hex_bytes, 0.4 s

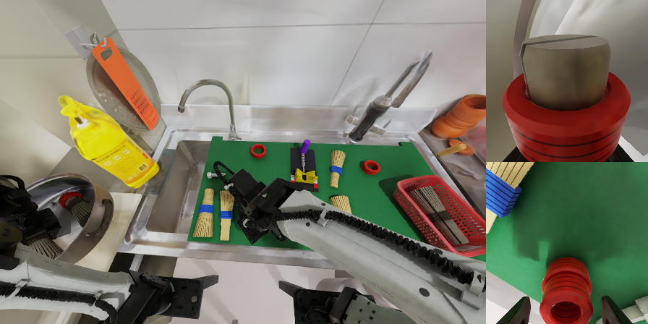R 27 502 111, -7 99 8, 81 1 59, 60. L -620 499 62, -32 87 -38, 49 49 72, 53. Camera 556, -3 83 56, 100 3 0

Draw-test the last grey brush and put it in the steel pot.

8007FA7FA8028088065C97FE7FD7FD7F57FC7F6E00
